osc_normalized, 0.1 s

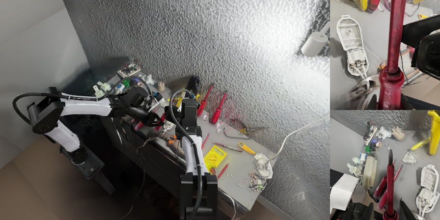R 392 109 166, 31 79 -52, 46 -61 -65, 29. L 339 118 114, 48 -58 -66, -24 -81 54, 24. Camera -19 -222 986, 41 35 -84, 66 -76 0

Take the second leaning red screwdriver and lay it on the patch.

[-0.046, -0.165, 0.062, -0.065, -0.023, -0.059, 0.34, -0.010, 0.032, -0.017, 0.087, 0.082, 0.017, 0.78]
